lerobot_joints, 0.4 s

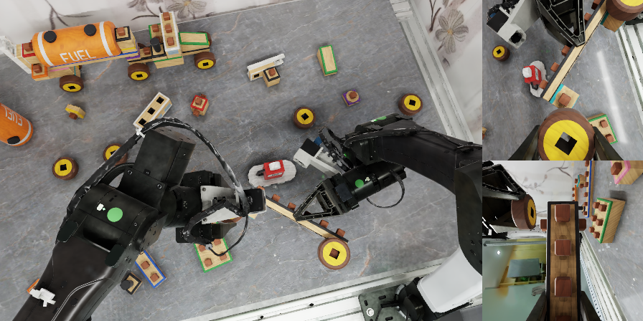R joints 7 110 56 -82 -80 -49, 206 -113 139, -25 96 -13, 6 -11 -99, 31. L joints -39 93 80 -55 30 58, 241 12 190, -4 -59 -81, -98 17 -8, 51. Camera 162 7 759, 26 -6 -96, -22 -98 0
{"right_j1.pos": 6.8, "right_j2.pos": 110.3, "right_j3.pos": 56.0, "right_j4.pos": -82.0, "right_j5.pos": -79.6, "right_j6.pos": -49.0, "right_grip.pos": 33, "left_j1.pos": -38.8, "left_j2.pos": 93.0, "left_j3.pos": 80.0, "left_j4.pos": -54.6, "left_j5.pos": 29.6, "left_j6.pos": 57.6, "left_grip.pos": 55}

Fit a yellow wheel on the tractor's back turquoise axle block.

{"right_j1.pos": 6.8, "right_j2.pos": 110.3, "right_j3.pos": 56.0, "right_j4.pos": -81.9, "right_j5.pos": -79.5, "right_j6.pos": -49.0, "right_grip.pos": 0, "left_j1.pos": -39.6, "left_j2.pos": 93.5, "left_j3.pos": 80.2, "left_j4.pos": -53.7, "left_j5.pos": 29.0, "left_j6.pos": 56.7, "left_grip.pos": 11}
